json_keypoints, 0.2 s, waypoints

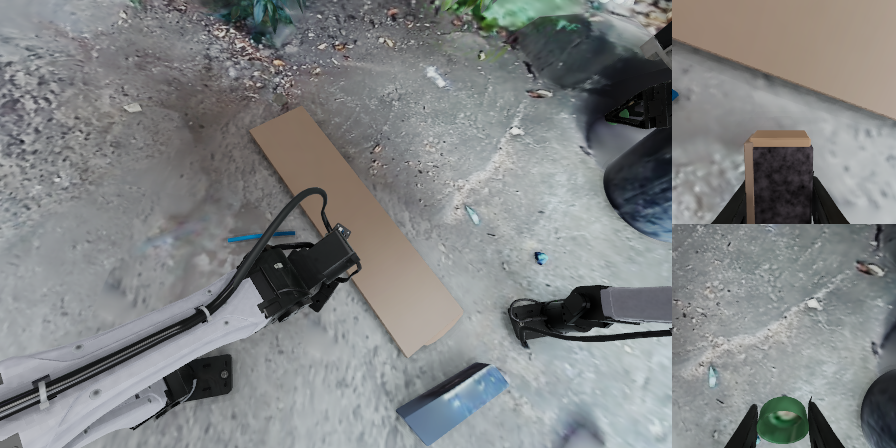R 337 -459 275, 48 5 -88, 20 -98 6, 33. L 153 121 65, 19 -21 -96, -70 -72 2, 39. Camera 60 134 632, 33 -12 -93, -15 -99 8
{"right": {"points": [279.2, -464.2, 379.8, 331.4, -432.6, 273.1, 342.2, -484.6, 276.3]}, "left": {"points": [129.9, 145.4, 180.3, 132.2, 99.6, 65.6, 173.2, 141.5, 64.6]}}

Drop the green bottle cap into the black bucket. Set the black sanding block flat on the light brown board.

{"right": {"points": [265.4, -495.5, 424.0, 326.6, -465.4, 322.5, 338.1, -511.1, 326.9]}, "left": {"points": [129.6, 118.0, 188.1, 140.4, 69.8, 75.6, 175.9, 109.1, 74.6]}}
